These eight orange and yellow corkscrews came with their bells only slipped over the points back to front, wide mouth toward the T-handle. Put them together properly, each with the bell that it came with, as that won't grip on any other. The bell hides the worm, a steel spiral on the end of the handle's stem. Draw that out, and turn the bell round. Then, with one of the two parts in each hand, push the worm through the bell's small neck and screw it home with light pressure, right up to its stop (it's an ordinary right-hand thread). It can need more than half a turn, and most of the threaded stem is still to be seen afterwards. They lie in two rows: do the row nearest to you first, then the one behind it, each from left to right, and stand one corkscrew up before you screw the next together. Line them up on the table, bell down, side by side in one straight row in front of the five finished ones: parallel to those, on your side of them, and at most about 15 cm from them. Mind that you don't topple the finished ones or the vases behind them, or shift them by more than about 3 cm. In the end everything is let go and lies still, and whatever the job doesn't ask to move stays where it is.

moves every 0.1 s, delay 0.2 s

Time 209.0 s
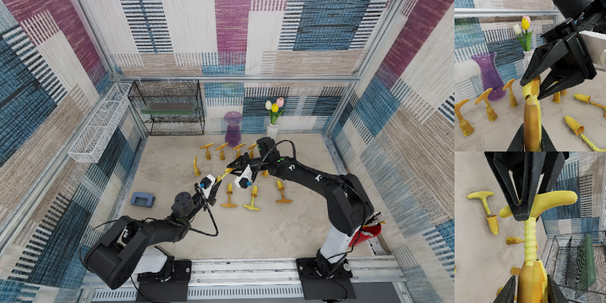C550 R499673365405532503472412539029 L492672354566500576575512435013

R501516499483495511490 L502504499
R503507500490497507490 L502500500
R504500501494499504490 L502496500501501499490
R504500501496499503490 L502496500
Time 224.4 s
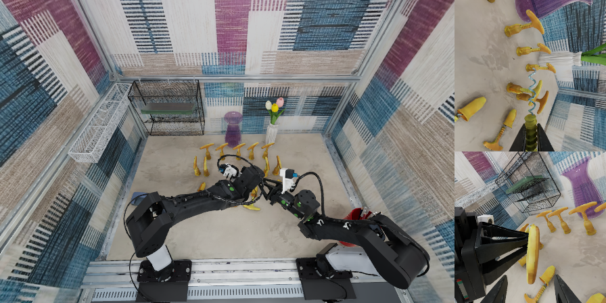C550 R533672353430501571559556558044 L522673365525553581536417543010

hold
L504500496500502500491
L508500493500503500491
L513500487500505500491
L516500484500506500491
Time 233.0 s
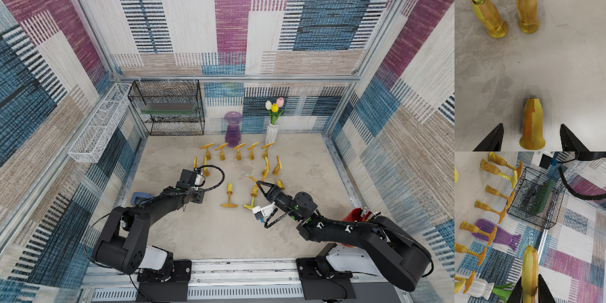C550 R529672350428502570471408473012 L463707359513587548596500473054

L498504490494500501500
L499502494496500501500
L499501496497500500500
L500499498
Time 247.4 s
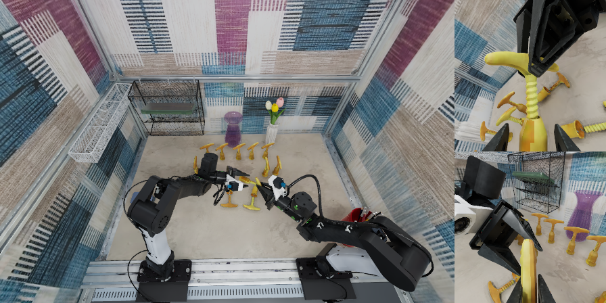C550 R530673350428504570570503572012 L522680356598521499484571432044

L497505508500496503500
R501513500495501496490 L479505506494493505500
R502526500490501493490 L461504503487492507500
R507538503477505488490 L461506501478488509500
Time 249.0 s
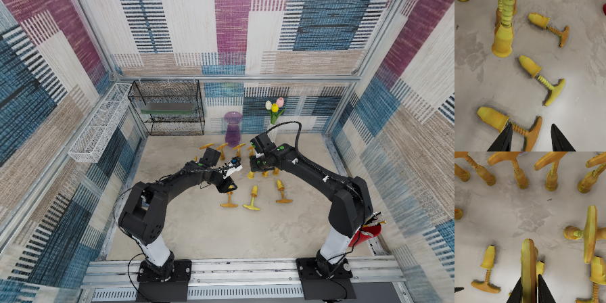C550 R531683383489590542599509507012 L507693357561579509552469421037

R514531525490504492490 L475525490472452535500
R514529507491502493490 L477521491479457534500
R512528497492500494490 L478518492484461532500
R511527490492499494490 L480515493489467529500
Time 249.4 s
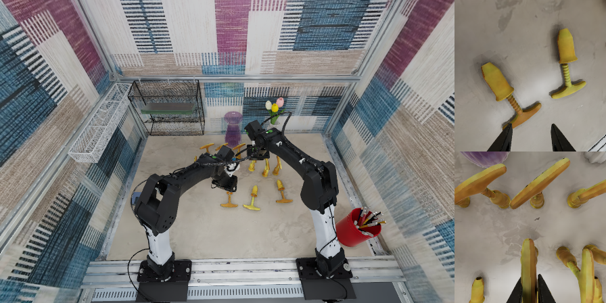C550 R533689397496593537600505499012 L504700357530595502588473461037

R511527488491499494490 L481513493492471526500
R511526488491499494490 L485510494495479521500
R511523489492499494490 L489507496497485516500
R511523489492499494490 L489504496498491512500
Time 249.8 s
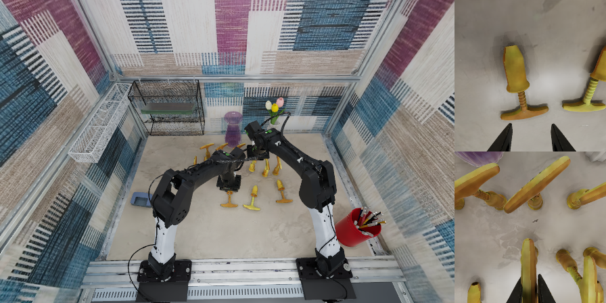C550 R533691397496593537600504499012 L503704357509600499599491488037

R511523489492499494490 L490502496499495508500
R511523489492499494490 L490501496499497507500
R511523489492499494490 L491501496499498506500
R510520491493499495490 L491501496499499506500
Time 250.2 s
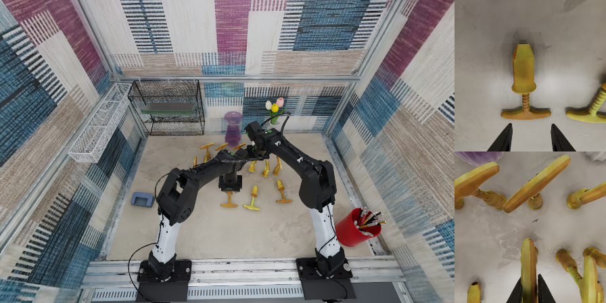C550 R533691396497593536600504499012 L503705357504600499600496495037

R508514492494499496490 L492501496499500505500
R505507495496500497490 L494501497499500504500
R502501497 L496501498
L498501499
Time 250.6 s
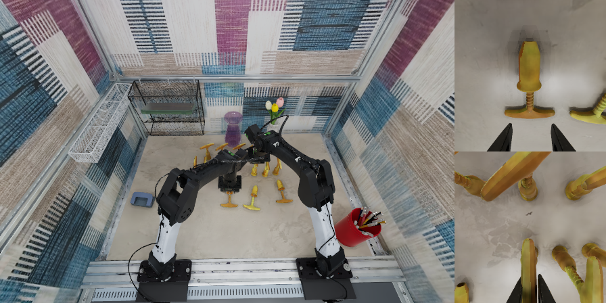C550 R536697394500595530600500500012 L501705356500600498600500496037

R500498500
R499498500
R499498501
R498498501
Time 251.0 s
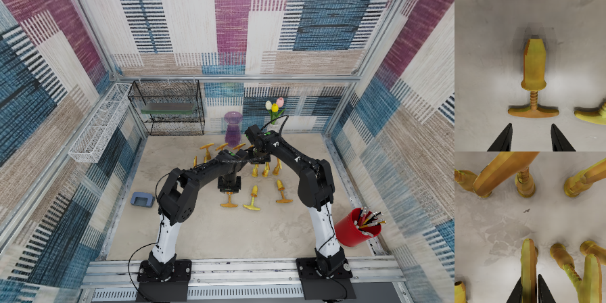C550 R536697393501596529600499500012 L500706356498600498600501496037

R498498501
R498498501
R498498501
R499498502
R499499502
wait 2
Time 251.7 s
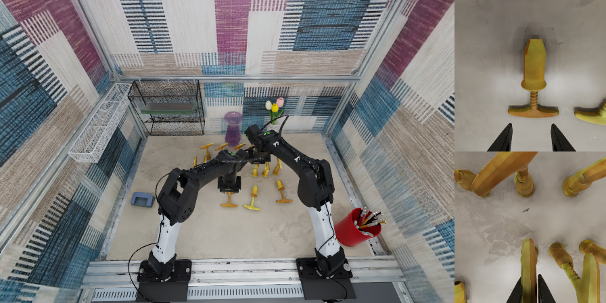C550 R536696394501596529600499500012 L500706356499600498600501496037

hold
R499502501
R499504501
R499506501
R500507500
R500510499
R501512498
R500500500500500500490
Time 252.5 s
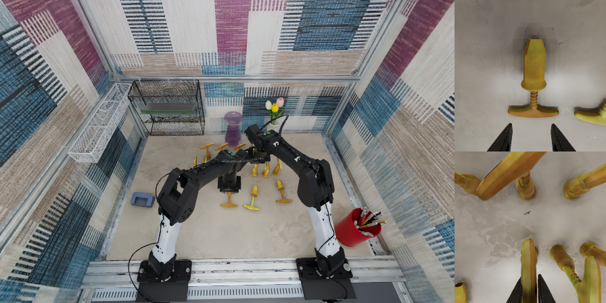C550 R536697394501595530600499500012 L500706356499600498600501496037

R500500500
hold
hold
hold
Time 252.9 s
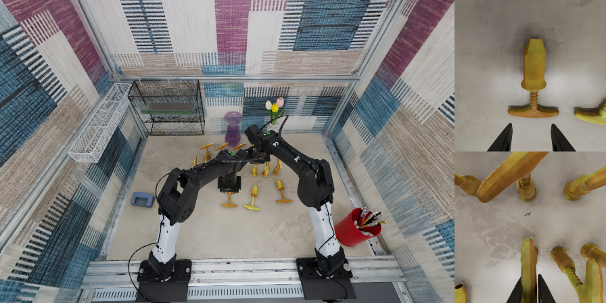C550 R535697395501595531600500500012 L500706356499600498600501496037

hold
R500500499500500500527 L505517504502501498500
R500500499500500500527 L509534508505501496500
R500500499500500500521 L505543502502501498500
L499542496
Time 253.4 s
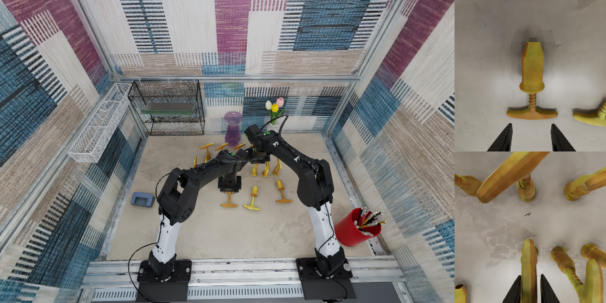C550 R535697395501595531600499500027 L501707357500600499600500496037

L499531496500501500500
L499522497
L499517497500501500500
L496515495
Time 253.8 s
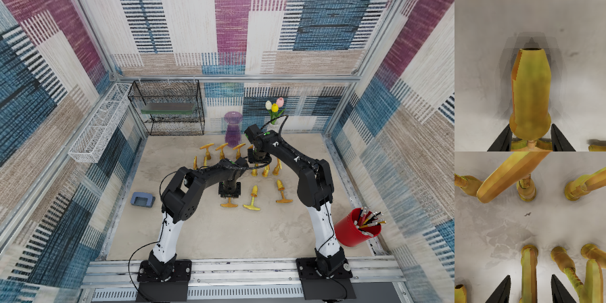C550 R535697395501595531600499500038 L501719356500600500600500496037

L495514493498501501464
L494514493498501502464
L495511492497501502485
L495511492497501501492
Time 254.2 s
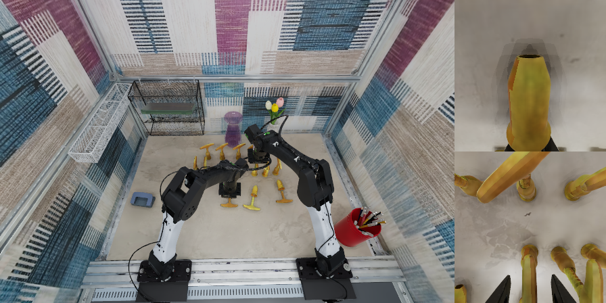C550 R535697395501595531600499500038 L501720356500600501600500496010

L495511492497501501492
L495511492497501501492
L495511492497501501492
L495511492497501502491
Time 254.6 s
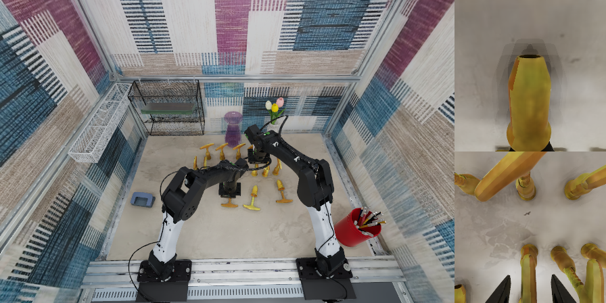C550 R536697395501595530600499500038 L501720356500600501600500496010

L495511492497501502491
L495511493497501501491
L495511493497501501491
L495511492497501501491
L495511492497501502491
L495511492497501502491
L495511492497501501491
R504488492498500499500 L495508486497500502491
R507477484495500497500 L495505480497499502491
R503461483499501499500 L495499470497499502491
R497445488504502503500 L496494461497499502491
R486439485516501517500 L492486455495500503491
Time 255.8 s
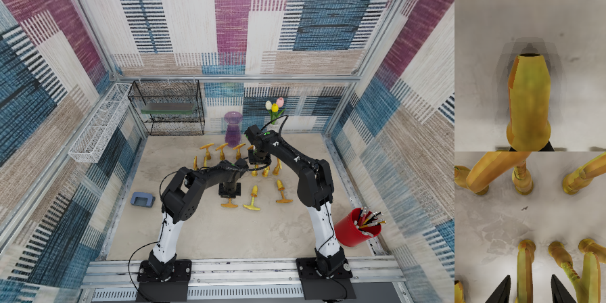C550 R537695392503596527600497499038 L502720355500600502600500496010

R474438480525499530500 L490478456495500504491
R479438473534495544500 L495462477500494500491
R479432481544492554500 L502450494505489496491
R489431481553487558506 L517438522514478485491
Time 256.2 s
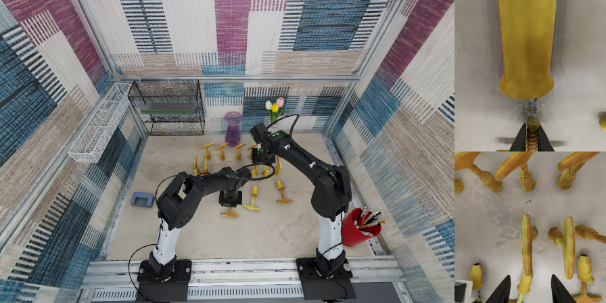C550 R537682382487590541599515499038 L502716343498600497600502494010

R497426481560483559506 L531430543522470476491
R505433475564481552500 L540426557527462465491
R511439463567479546500 L544425566530456457491
R513462463556481535500 L544426569528455451491
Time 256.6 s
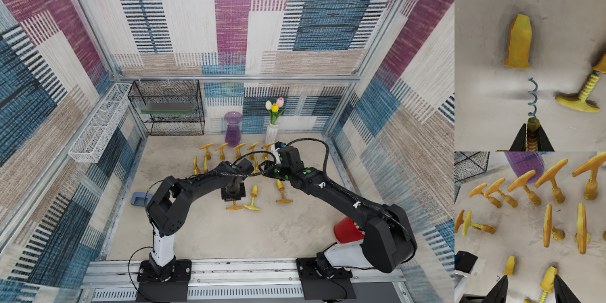C550 R540675372451554568583552518044 L510699351515598514597483515010

R516482464546484526500 L542426570526456447491
R513483470536487518500 L539436558520463450491
R506479479527490512500 L537441548517470453491
R497469490521492509500 L532454529513481464491
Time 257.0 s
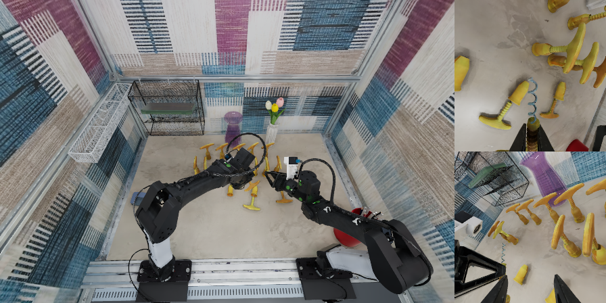C550 R545678365438523575570560539044 L522685365540581543573444539010

R492464498517494507500 L527468515509489475491
R494475499512496504500 L520479504506495485491
R496486499507496502500 L515487499504498491491
R496491499505497501500 L507492502503498495491
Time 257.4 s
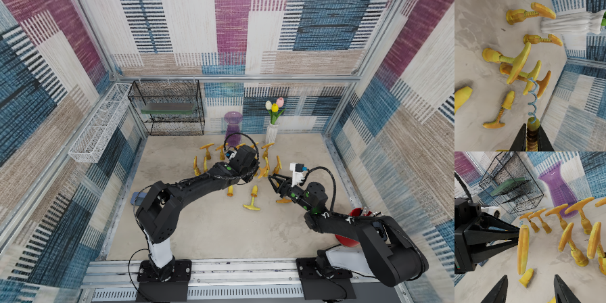C550 R546674361433505574563557552044 L533674373554561558542421544010

R496494499503497501500 L502495504503497496491
R497495500503498501500 L500495505503497497491
R498495500 L500494505504498497491
R499496501 L500495504504498498491
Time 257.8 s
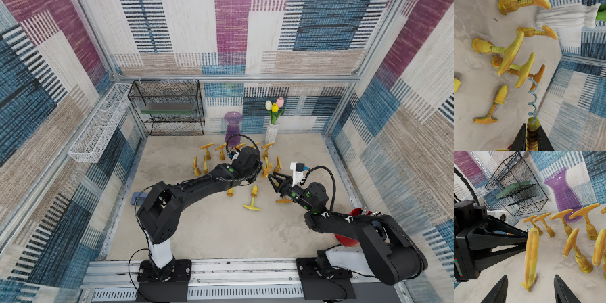C550 R545673361432503573561557555044 L535674372555560558540420544010

R500497501 L499495504504498498491
R500498501 L499496503503499498491
L499497501
L500496501
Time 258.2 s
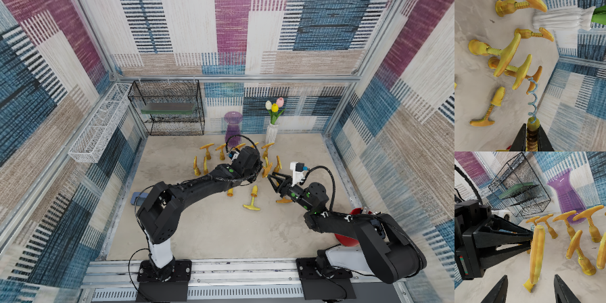C550 R544672361431501572560556557044 L535673373555558560539418543010

L499495500
L499496500
L499497500
L499497499
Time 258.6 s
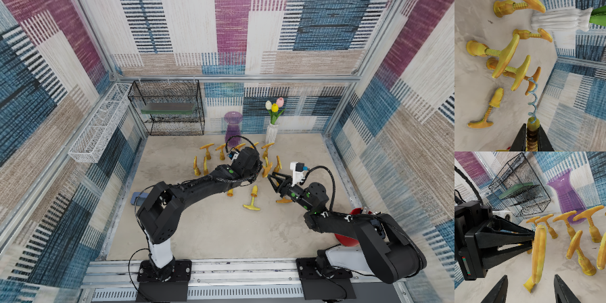C550 R544672361431501572560556557044 L535673373556557561538418542010

L499497499
L499497500
L499497500
L499497500
L499497500
L499497499
hold
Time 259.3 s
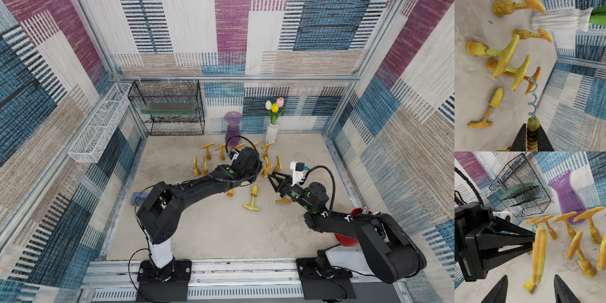C550 R544672361431501572560556557044 L535673373556557561538418542010

hold
hold
L500502500
L500502500
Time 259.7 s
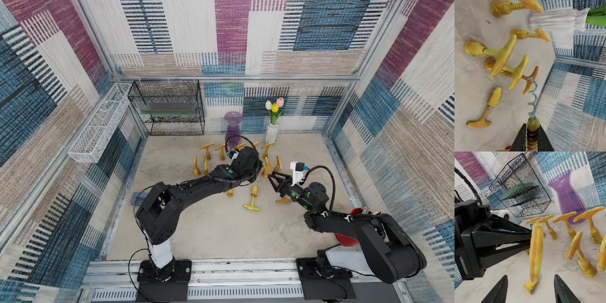C550 R544672361431501572560556557044 L535672373556556561537417542010

L500502500
L499503499
L499504498
L497507496
L496508495
L497503497
L500497500
L502493502502500498491
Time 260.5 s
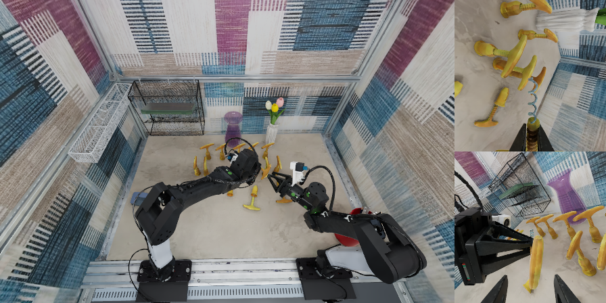C550 R544672361431501572560556557044 L533676371554559560539419544010

L502493502
L502494502
L502494502
L502495501
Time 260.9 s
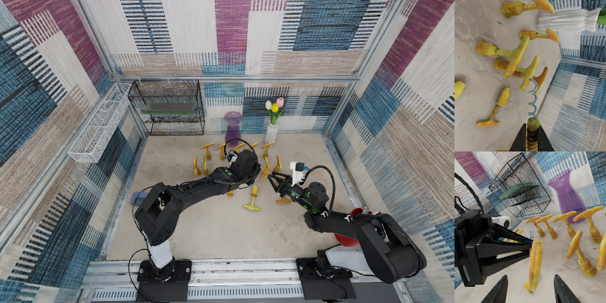C550 R544672361431501572560556557044 L533676372555558560539419543010

L501496501
L501497501
hold
hold
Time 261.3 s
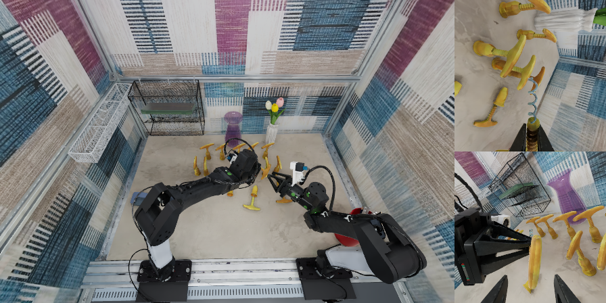C550 R544672361431501572560556557044 L533675372555557560538418543010

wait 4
L504499497
L507499493500502500491
L512500487500504500491
L516500482500505500491
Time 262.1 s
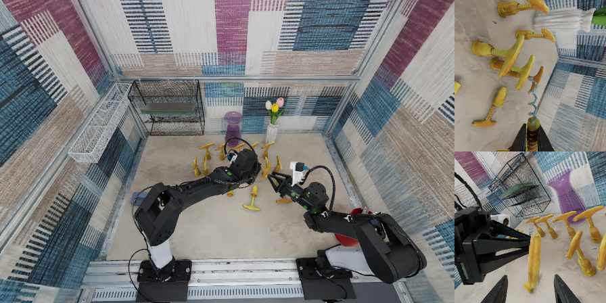C550 R544672361431501572560556557044 L534674372556557560538418542010

L516500482500505500491
L514500484500504500491
R500500500500500500460 L508500491
R500500500500500500460 L504500495
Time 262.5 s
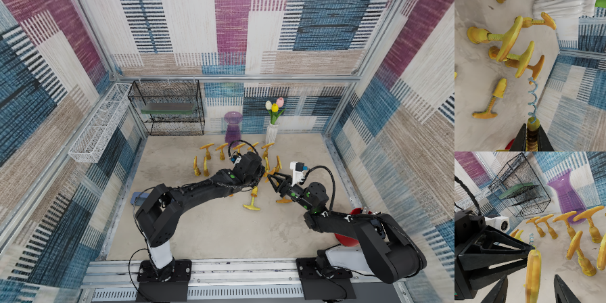C550 R544672361431501572560556557044 L538674367559557557540418540010

R500500500500500500479 L502501498
R500500500500500500489 L501501498
R500500500500500500489 L501500498
R500500500500500500489 L501500498
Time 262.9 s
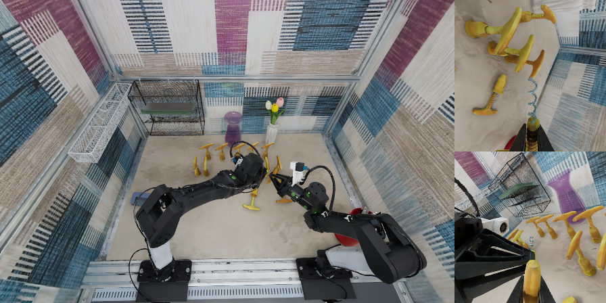C550 R544672361431501572560556557012 L539674366559557557540418540010

L501501498500500500527
L501501498500500500527
L501501498500500500521
hold
L499501501
L499501501
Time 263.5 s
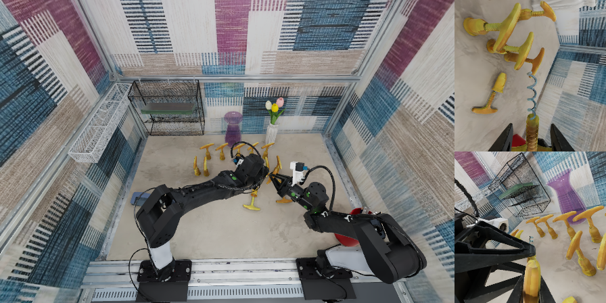C550 R544672361431501572560556557012 L540674365560557557540418540036

L483500490501501507500
L468498479502503513500
L454514479505508528500
L449533485507512540500
L444563494505519554519
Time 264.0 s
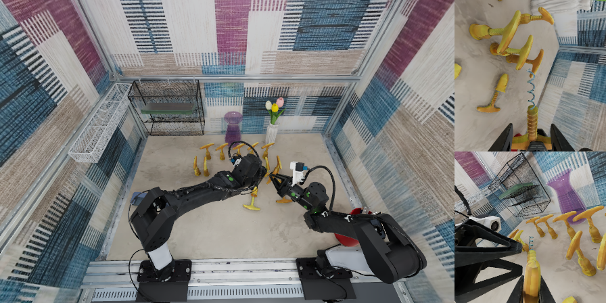C550 R544672361431501572560556557012 L533669362557557559546418535036

L436585497502523565519
L432591500498526567510
L431593500495528567500
L439584498491525557500
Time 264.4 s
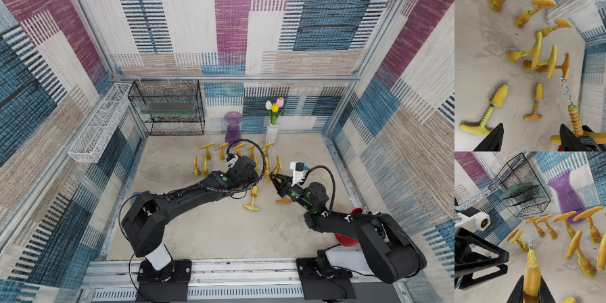C550 R544672361431501572560556557012 L520682362536574557583447516054

L446572497489522548500
L461552496490515533500
L472536495492509522500
L481523495494505513500
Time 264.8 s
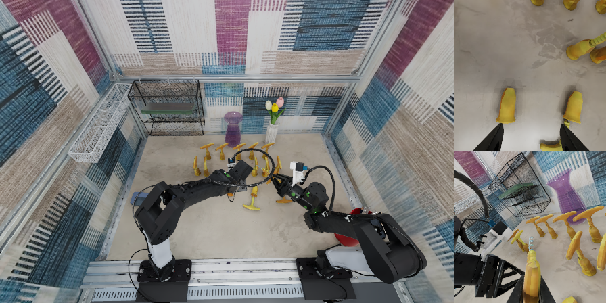C550 R544672361431501572560556557012 L507701364510587548599490498054

L486518495495502509500
L486518495495501508500
L487518495495500508500
L487518495495500507500
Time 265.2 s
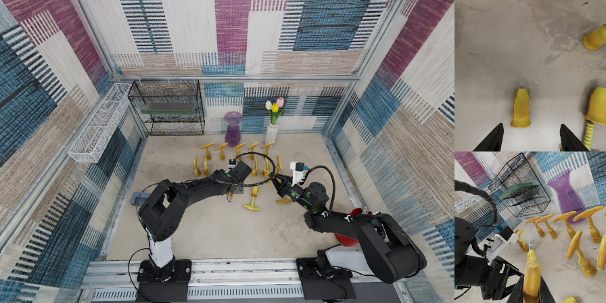C550 R544672361431501572560556557012 L505702364508588547600495494054

L487518495495499507500
L488516495495499506500
L491513495496499505500
L494507496497500503500
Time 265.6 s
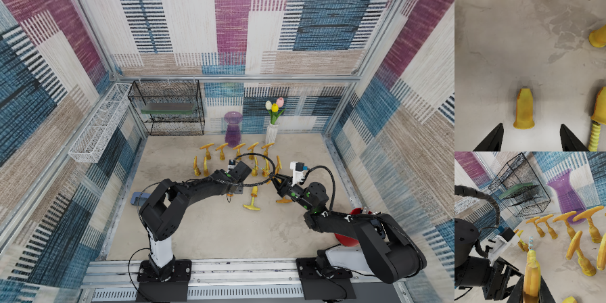C550 R544672361431501572560556557012 L503705363504589545600498494054

L497503498
hold
hold
hold
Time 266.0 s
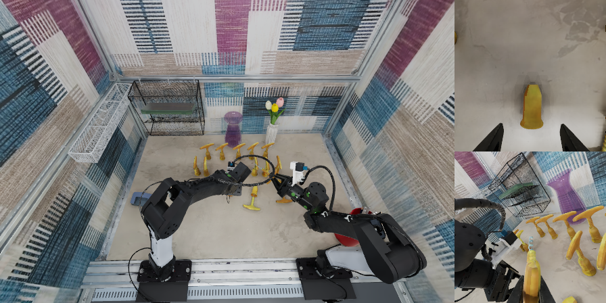C550 R544672361431501572560556557012 L502707362501590543600501494054

hold
L504517507501502498500
L507533515502503497500
L506538515502503498500
L507532513502502497500
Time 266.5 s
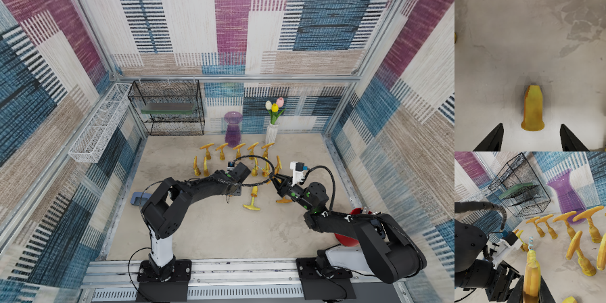C550 R544672361431501572560556557012 L501711363501590543600502494054

L509516510502502496500
L500500500500500500500
L500500500
L498500497
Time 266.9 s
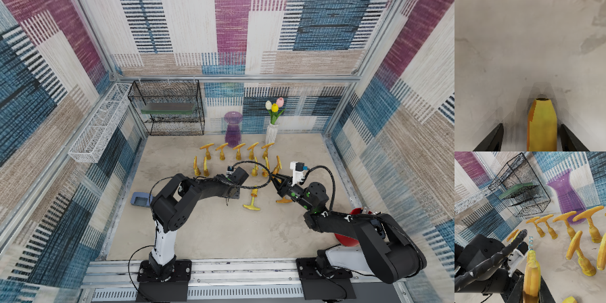C550 R544672361431501572560556557012 L500719365500590543600504493054

L498500497
L494489493497500503500
L490477488494500505500
L498462485497501500500
L509449486503501494500
L514454491505501491500
